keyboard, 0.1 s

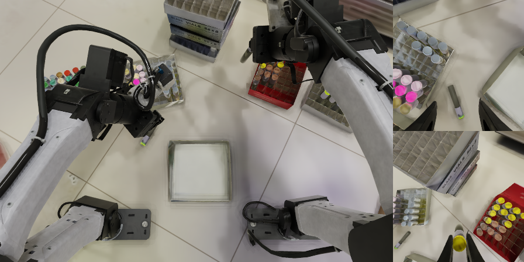R 124 498 358, -29 77 56, 95 20 22, 14. L -106 595 241, 37 88 30, 65 -2 -76, 50. Camera 710, -1 95 31, 100 1 0

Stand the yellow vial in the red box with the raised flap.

R> d9 f3 w3 k1 l2 x7 L> a4 f5 s1 q4
